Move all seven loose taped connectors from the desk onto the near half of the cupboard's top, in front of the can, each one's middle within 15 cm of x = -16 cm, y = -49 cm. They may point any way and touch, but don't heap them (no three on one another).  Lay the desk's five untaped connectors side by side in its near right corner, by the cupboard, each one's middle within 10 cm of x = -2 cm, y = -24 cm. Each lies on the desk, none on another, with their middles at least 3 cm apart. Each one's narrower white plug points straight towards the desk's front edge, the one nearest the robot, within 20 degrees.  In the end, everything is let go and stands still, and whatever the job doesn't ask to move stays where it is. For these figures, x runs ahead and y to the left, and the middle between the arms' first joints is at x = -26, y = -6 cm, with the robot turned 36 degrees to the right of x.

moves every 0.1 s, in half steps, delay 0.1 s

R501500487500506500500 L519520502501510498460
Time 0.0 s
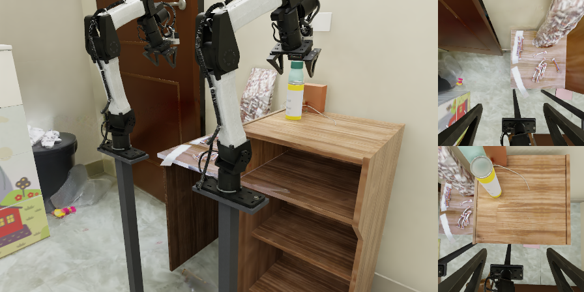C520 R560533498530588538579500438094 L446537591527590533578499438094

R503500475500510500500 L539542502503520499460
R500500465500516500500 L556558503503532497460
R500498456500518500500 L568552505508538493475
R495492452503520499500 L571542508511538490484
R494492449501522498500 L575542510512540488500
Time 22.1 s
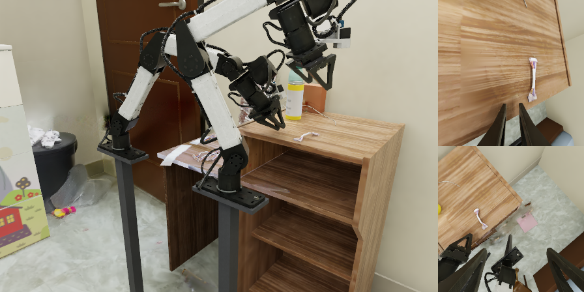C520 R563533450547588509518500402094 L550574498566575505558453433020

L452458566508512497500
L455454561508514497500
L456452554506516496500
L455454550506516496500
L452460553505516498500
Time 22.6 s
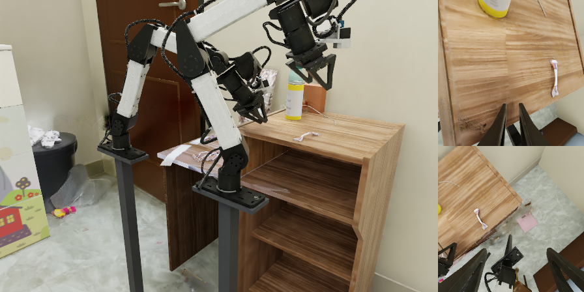C520 R563533450547588509518500402094 L537573512562578509559461429020

L451466555505516498500
L448470556505516498500
L449474554507516499500
L454476554505518498500
L456480553505518498500
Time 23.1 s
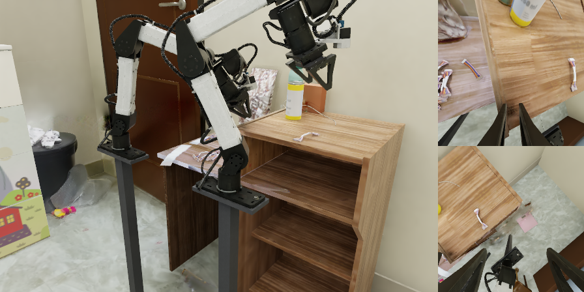C520 R563533450547588509518500402094 L526572525559580511558468425020

L457486555505518498500
L461492553503518497500
L465496552503518497500
L472502551501516494500
L481506551500516489500
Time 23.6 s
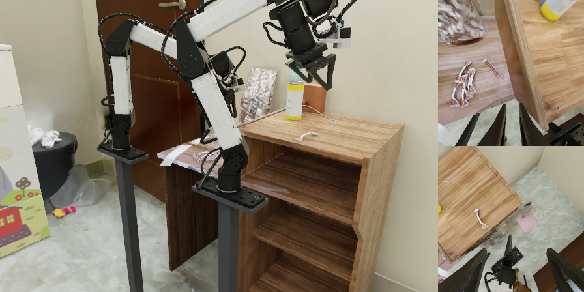C520 R563533450547588509518500402094 L514577539554583513557476422020

L491510549501518487500
L500510548500518485500
L507510547500520485500
L511512549502522486500
L515516549503524488500
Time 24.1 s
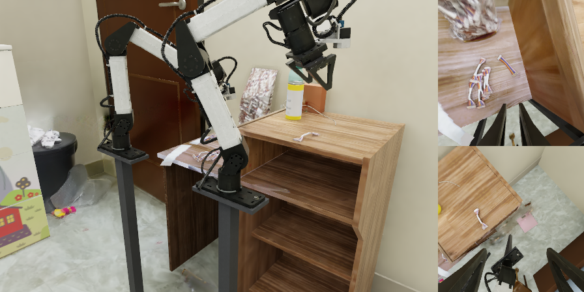C520 R563533450547588509518500402094 L505587551550586512556479420020

L517526549504528491500
L519540550505530498500
L519550550505532502500
L522550549509534504500
L525546551510536502500
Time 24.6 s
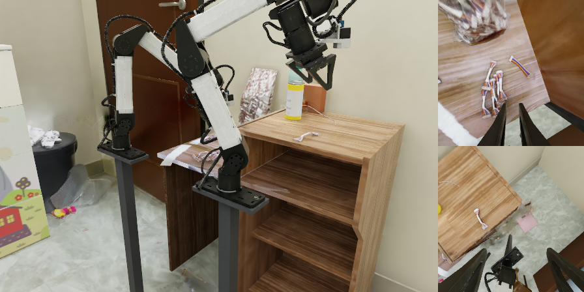C520 R563532450547588509518500402094 L503597563546588510549484415020

L531540553513538501500
L537536559513538499500
L544510544511532494500
L545508542510530492500
L544506540510528493500
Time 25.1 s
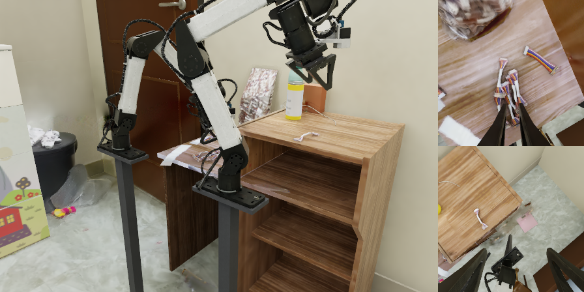C520 R563532450547588509518500402094 L501609571537592509537494407020

L540514542510524493500
L536508532505518494500
L535506525504516491500
L536504523505512489500
L536506523503510488500
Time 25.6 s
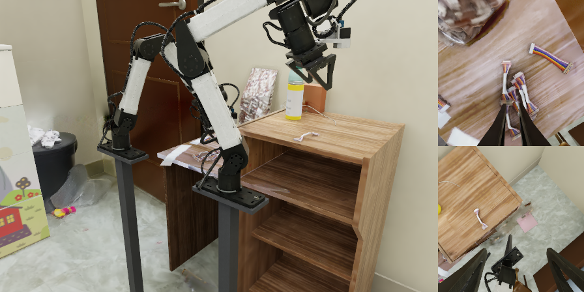C520 R563532450547588509518500402094 L501614575535593508528498404020

L534506522503508488500
L532506521502508490500
L530506520502508490500
L530506520502508490500
L530504520502506490500
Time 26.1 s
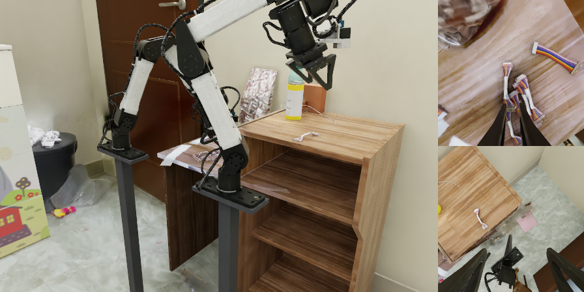C520 R563532450547588509518500402094 L502618576535593509525500403020

L528500520502506490500
L529496518500504489500
L527492517500504489500
L527492517500504491500
L526492514500504491500
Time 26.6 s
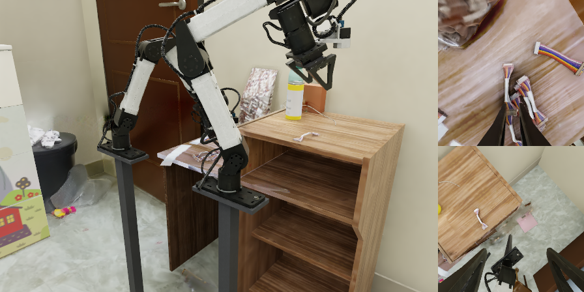C520 R563532450547588509518500402094 L503619577536593509524500403020

L526492514500504491500
L524492511500504491500
L519492506499504493500
L513494499498502495500
L508496497
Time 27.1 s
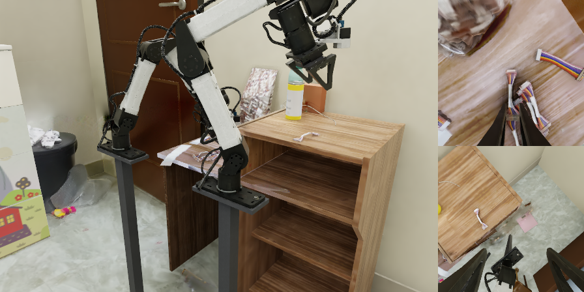C520 R563532450547588509518500402094 L505619579538592509523500403020

hold
hold
hold
hold
L513504510500506500500
L523508521500512500500
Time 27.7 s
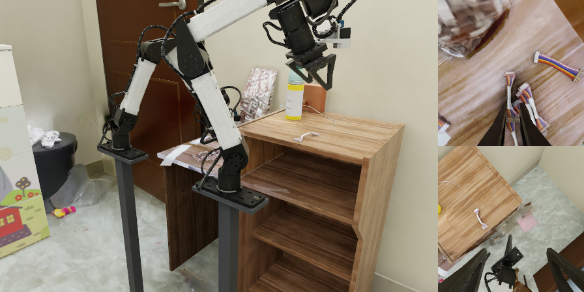C520 R563532450547588509518500402094 L506618579540591508522499403020

L520508520500514500500
L503510508498510504500
L489512495498506505500
L489512491498504505500
L488514492498502505500
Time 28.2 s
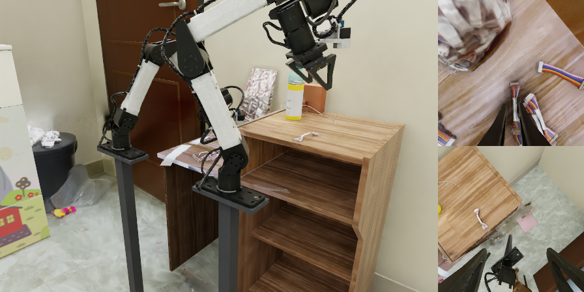C520 R563532450547588509518500402094 L510619582542590507518500402020

L488514492498502505500
L490514493498502505500
L490518493
L490522493
L492526494
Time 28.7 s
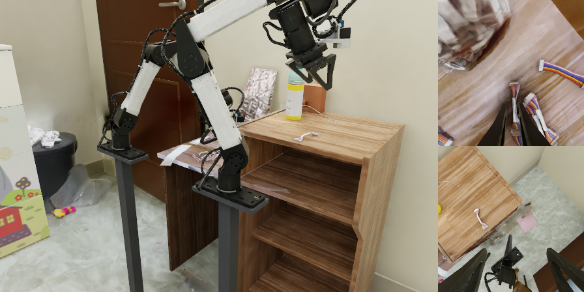C520 R563532450547588509518500402094 L510620582541591507518499402020

L494526495
L494524495
L494522495
L492522494
L490522493
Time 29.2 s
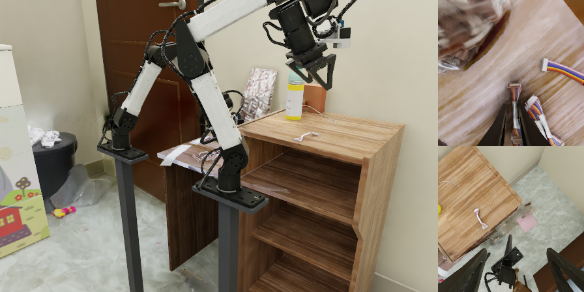C520 R563532450547588509518500402094 L510623582541591507518499402020

L488522492
L488522492
L486522492
L485520489
L485516489
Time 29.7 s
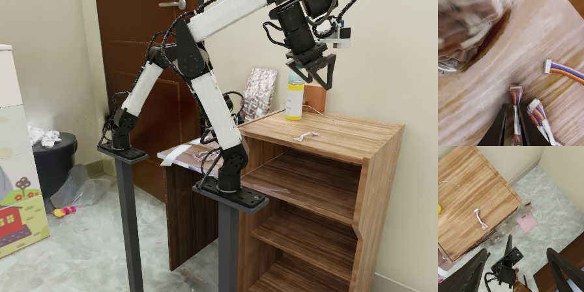C520 R563532450547588509518500402094 L511625583541591507517500402020

L485514489
L485516489
L483516490
L485514489
L488510492
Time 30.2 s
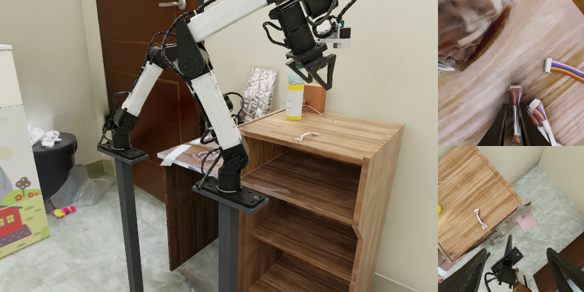C520 R563532450547588509518500402094 L510626582541591507517500401020

L495506496
L496502498
hold
hold
hold
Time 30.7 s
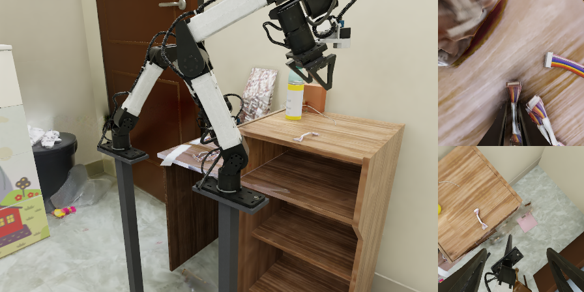C520 R563532450547588509518500402094 L509627581540592506517499401020

hold
L500500500500500500495
L500500500500500500495
L500500500500500500492
L500500500500500500493
L500500500500500500495
L500500500500500500495
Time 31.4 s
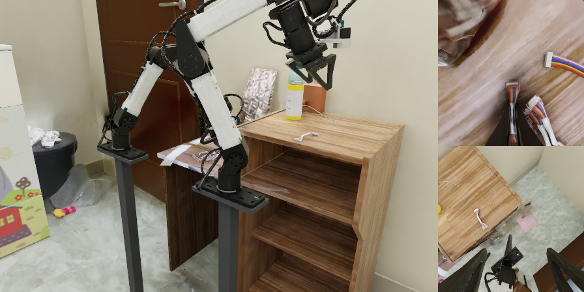C520 R563532450547588509518500402094 L509627581540592506517499401009

L500500500500500500495
L500500500500500500495
L500500500500500500495
L500500500500500500495
L500500500500500500506
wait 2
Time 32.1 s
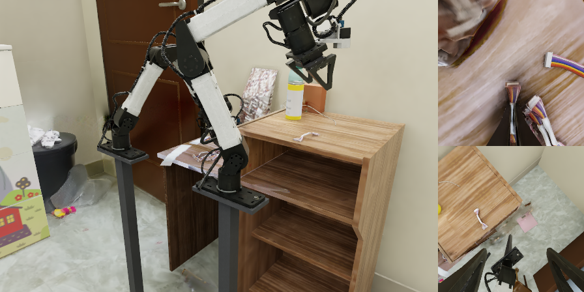C520 R563532450547588509518500402094 L509627581540592506517499401007

hold
L501472498
L501444498
L503422484496496498500
L507400470495494498500
L516388459494490495500
L521388448490486493500
L524396438488482492500
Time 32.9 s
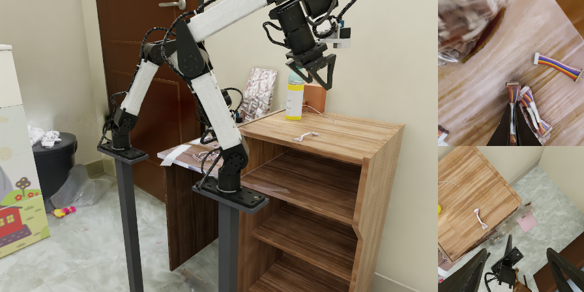C520 R563532450547588509518500402094 L508618578539592504518497402007

L522398437487480494500
L521396439488478492500
L520394441488478492500
L519392443488476492500
L517392442488476492500
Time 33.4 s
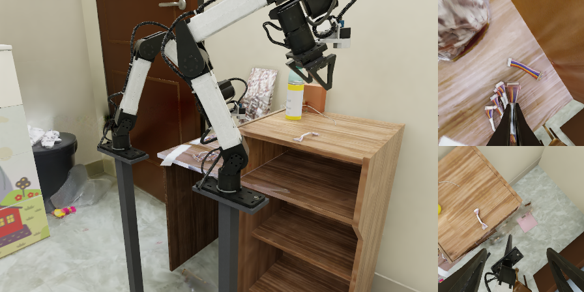C520 R563532450547588509518500402094 L510606566539592500525489404007

L517394442489476491500
L514394440489476491500
L513394442489476491500
L514392445489476491500
L516392446489474491500
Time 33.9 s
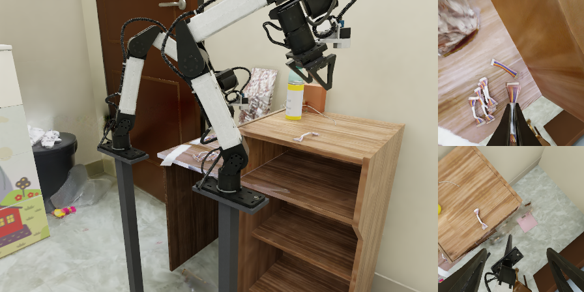C520 R563532450547588509518500402094 L513594554542591496533481408007

L515394443491474491500
L517398442491474491500
L520400441490474489500
L527402446490474489500
L530404448491474487500
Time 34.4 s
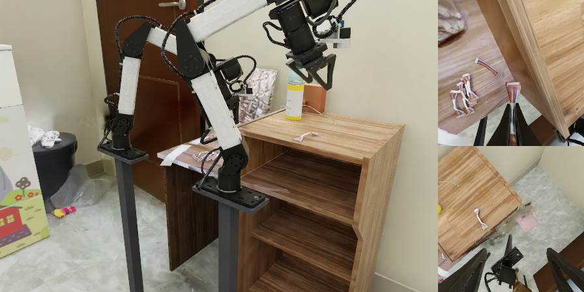C520 R563532450547588509518500402094 L518583541544589492540472413007

L540408450491474487500
L545420450491474487500
L551434451492476490500
L556452453490476493500
L560468455489476495500
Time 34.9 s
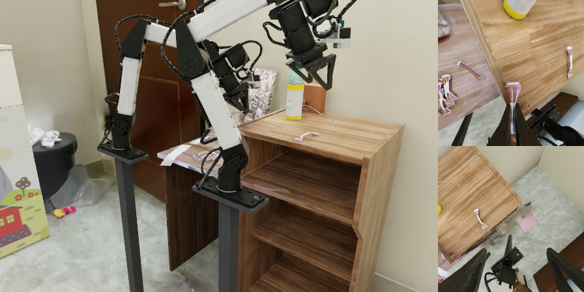C520 R563532450547588509518500402094 L527570529552584489545462419007

L563472458489478495500
L567470460491478491500
L573468461492480490500
L573470461492480490500
L577470460492480490500
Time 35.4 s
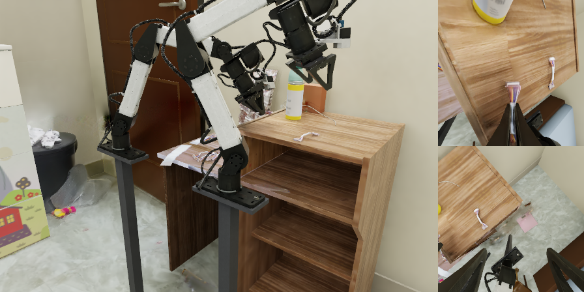C520 R563532450547588509518500402094 L540569519555582486549455426007

L575472460492480490500
L575472460491482487500
L571474460492482490500
L573472461492482490500
L574474459490482489500
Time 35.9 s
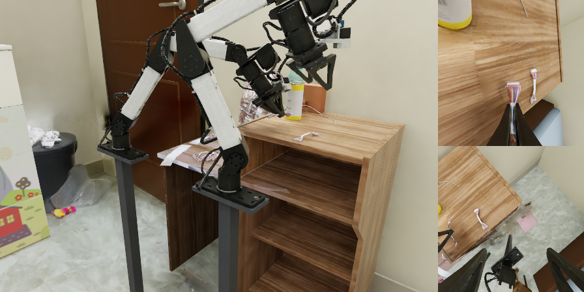C520 R563532450547588509518500402094 L556568511560578483550447432007

L567480460492482490500
L543484473494484493500
L528502482497486497500
L516514490499486497500
L519516493500486496500
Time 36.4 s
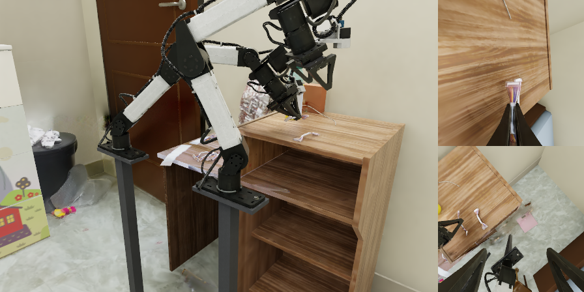C520 R563532450547588509518500402094 L566569504564575481550441437007

L519512493501488494500
L516516494501490494500
L513518495502492495500
L512516497502492495500
L514500498501492492500
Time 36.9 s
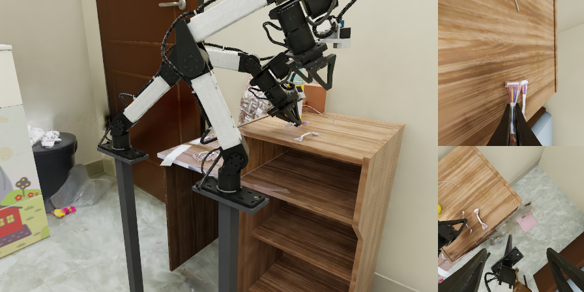C520 R563532450547588509518500402094 L566574503563576482552441438007

L514498498502492490500
L512500497502492490500
L512498497501492492500
L512488497502492490500
L509488500501492492500
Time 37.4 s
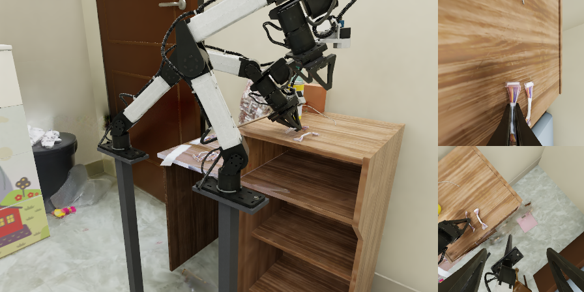C520 R563532450547588509518500402094 L567577503563575482552441438008

L509490500503492493500
L504490500502492495500
L503490499502492496500
L503490499502492496500
L500490500503492497500
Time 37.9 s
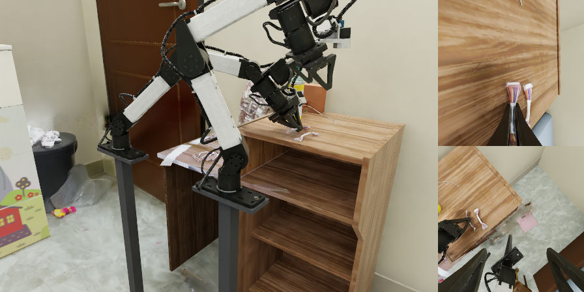C520 R563532450547588509518500402094 L568578503565574481551440438008

L500490500503492497500
L502490501503492497500
L500490500502492496500
L500490500501494498500
L499490502
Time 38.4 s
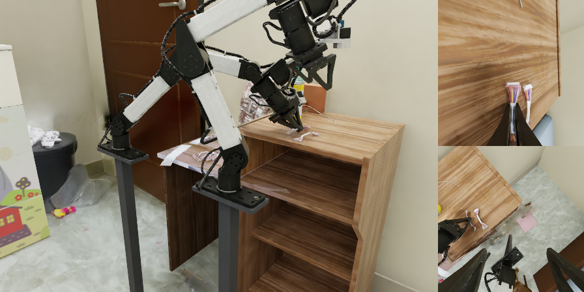C520 R563532450547588509518500402094 L568578503566573484552440439008

L497490501
L497490501
L497490501
L497490501
L497490501
L497490501
L497490501
L497490501
L497490501
L497490501
L497492501
L499492502
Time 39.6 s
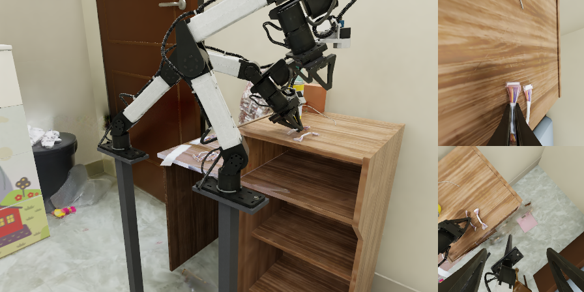C520 R563532450547588509518500402094 L568578503566574485553440440008

L500492500
L503492499
L503492499
L504492500
L505492498
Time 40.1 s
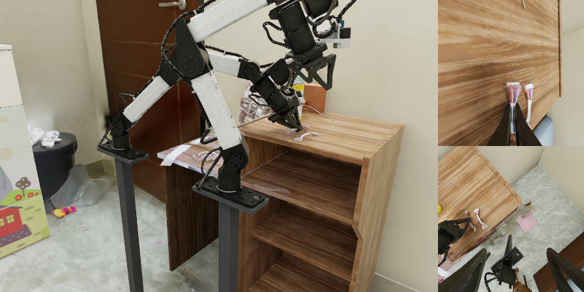C520 R563532450547588509518500402094 L567578503565574485554441440008

L505492498
L505492498
L507492499
L507492499500500496520
L505494498500500496520
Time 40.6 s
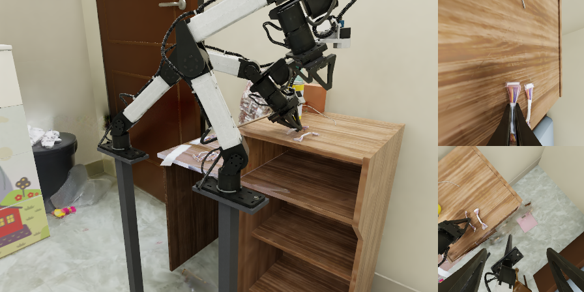C520 R563532450547588509518500402094 L567577503565574485554441440011

L504496500499500497512
L504498500
L504498500
L504498500
L483478503
L465458508
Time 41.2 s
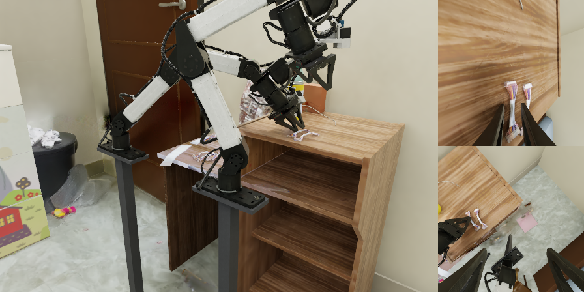C520 R563532450547588509518500402094 L568577503566574485553441440026

L442448516502500501500
L432444524
L426474537507502508500
L423506549511502514500
L422532555516504518500
